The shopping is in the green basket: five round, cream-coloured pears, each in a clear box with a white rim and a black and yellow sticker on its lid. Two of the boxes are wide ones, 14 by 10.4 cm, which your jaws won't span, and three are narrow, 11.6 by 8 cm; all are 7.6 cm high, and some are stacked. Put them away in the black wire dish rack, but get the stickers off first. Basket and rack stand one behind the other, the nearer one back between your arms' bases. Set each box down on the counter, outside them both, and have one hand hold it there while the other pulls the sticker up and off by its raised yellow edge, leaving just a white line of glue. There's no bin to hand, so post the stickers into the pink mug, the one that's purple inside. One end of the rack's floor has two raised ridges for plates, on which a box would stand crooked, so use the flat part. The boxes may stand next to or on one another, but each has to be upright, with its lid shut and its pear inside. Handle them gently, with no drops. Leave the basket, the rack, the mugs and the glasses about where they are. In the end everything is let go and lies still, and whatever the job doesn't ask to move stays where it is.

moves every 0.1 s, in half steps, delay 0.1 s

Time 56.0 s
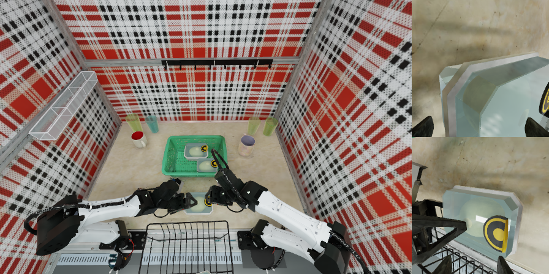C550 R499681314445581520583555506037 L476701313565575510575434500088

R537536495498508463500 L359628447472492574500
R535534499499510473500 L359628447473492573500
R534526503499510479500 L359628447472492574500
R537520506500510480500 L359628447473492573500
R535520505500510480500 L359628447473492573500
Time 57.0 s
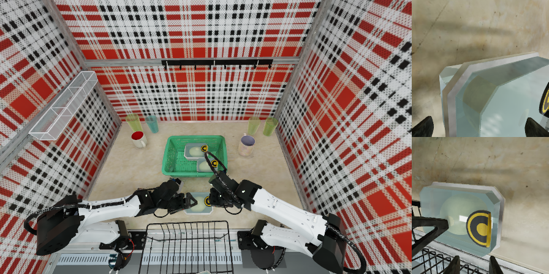C550 R502684313458588520591542505028 L476701313565575510575434500089

R508504500 L359628447473492573500
R504502501 L359628447473492573500
L359628447473492573500
R497498500 L359628447473492573500
R497498500 L359630447472492574500
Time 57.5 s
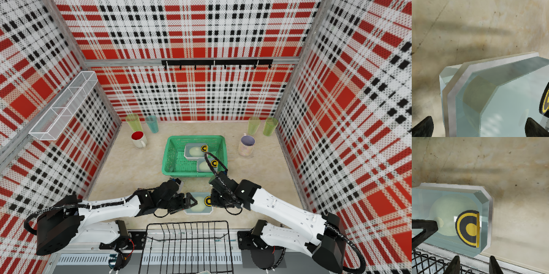C550 R504686313462590520592538503028 L476701313565575510575434500089

R496498501 L359630447472492574500
R497498500 L359628447473492573500
R497498500 L359626447473492573500
R497496500 L359626447473492573500
R497496500 L359628447472492574500
R497496500 L358628448472492574500
R497496500 L359628447472492574500
R497496500 L359626447473492573500
R497496500 L359626447473492573500
R499496501 L359628447473492573500
R499496501 L359628447472492574500
R486512514503502506500 L359628447472492574500
R476530526506506509500 L359628447473492573500
R474546525503506506500 L359626447473492573500
R486560517499506499500 L359628447473492573500
R494544508 L359628447473492573500
R500528503499502499500 L359628447473492573500
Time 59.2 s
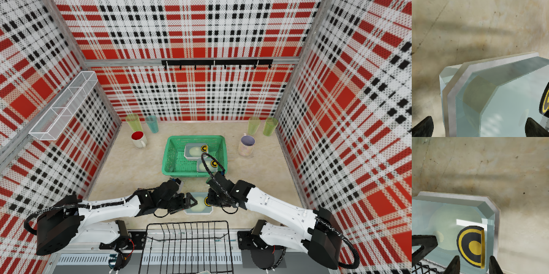C550 R501691315461589521592540501028 L476701313565575510575434500089

R504518501501502499472 L359628447473492573500
R507518499500502497472 L359630447472492574500
R506518497499502499491 L358630448472492574500
R504516499 L359628447473492573500
R504516499 L359626447473492573500
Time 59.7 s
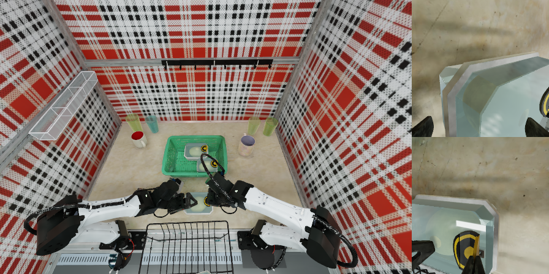C550 R501692316461589522592540501003 L476701313565575510575434500089

R503516497 L359628447473492573500
R504514496497500497498 L359628447472492574500
R509514494 L359628447473492573500
R510498493496500496499 L359628447473492573500
R513486490496498493499 L359628447473492573500
